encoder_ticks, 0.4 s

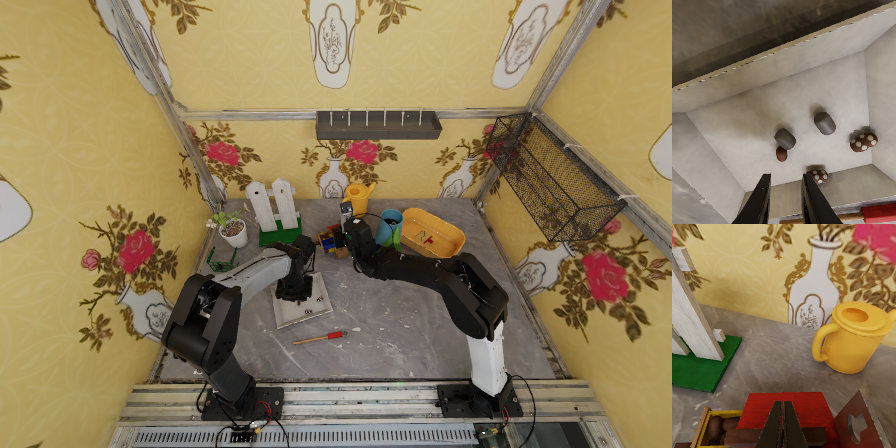R joints 41 120 80 20 21 8, 488 42 154, 90 31 -32, 32 -95 0, 0. L joints -24 99 64 -56 1 -22, 269 182 47, -2 -1 -100, -3 -100 1, 21. Camera -59 61 802, 64 0 -77, -1 -100 -1
2519,3416,2958,2276,2291,2138,0,1775,3176,2779,1416,2060,1798,21

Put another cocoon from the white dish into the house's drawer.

2520,3427,2951,2229,2288,2136,0,1770,3172,2771,1413,2048,1793,21
